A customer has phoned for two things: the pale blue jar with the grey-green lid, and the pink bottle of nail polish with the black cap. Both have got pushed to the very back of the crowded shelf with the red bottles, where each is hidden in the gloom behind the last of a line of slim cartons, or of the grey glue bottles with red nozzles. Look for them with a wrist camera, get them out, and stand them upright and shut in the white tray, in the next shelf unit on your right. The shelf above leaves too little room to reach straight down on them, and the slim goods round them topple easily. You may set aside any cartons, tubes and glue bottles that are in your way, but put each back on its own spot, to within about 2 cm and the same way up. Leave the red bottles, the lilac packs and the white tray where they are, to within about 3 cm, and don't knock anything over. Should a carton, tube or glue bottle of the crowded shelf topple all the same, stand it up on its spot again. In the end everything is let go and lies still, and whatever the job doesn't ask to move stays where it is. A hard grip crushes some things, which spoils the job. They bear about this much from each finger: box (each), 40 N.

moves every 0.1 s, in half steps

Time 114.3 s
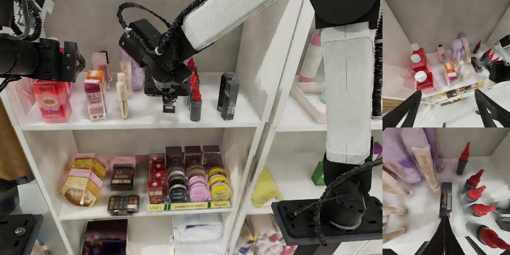C537 R488589404498566575600501501000 L436561376515545588599501483094

R504438495515498501500
R507454494510498502500
R507466494507498503500
R504466495507500505500
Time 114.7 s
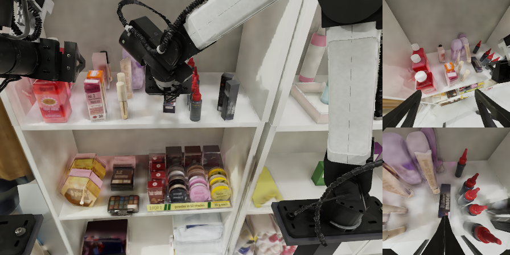C537 R489587403499564577600499502000 L436561376515545588599501483094

R499460497508500507500
R496458499508500507500
R496458499508500507500
R496458499508500507500
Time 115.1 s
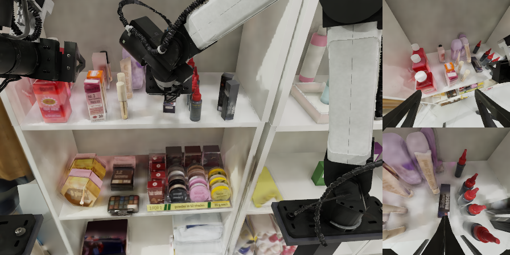C537 R489586403498564577600500502000 L436561376515545588599501483094

R496462499506500507500
R496476499505500504500
R498492499
hold
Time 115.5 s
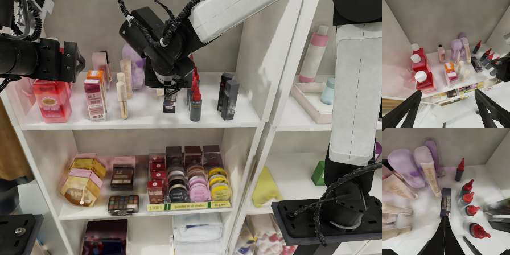C537 R489582403497561579600502502000 L436561376515545588599501483094

hold
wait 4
R493522491485500499540
R484542481474502496540
R489554468458506492537
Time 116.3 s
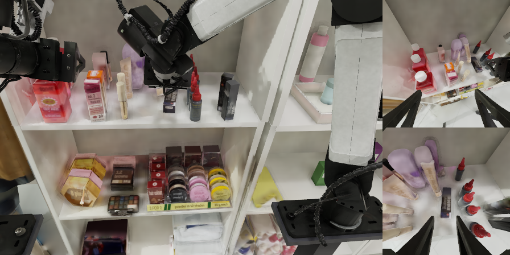C537 R488582403497563577600503502044 L436561376515545588599501483094

R494570453447510488517
R512574453441516486508
R521570457439520485500
R527564459439524485500
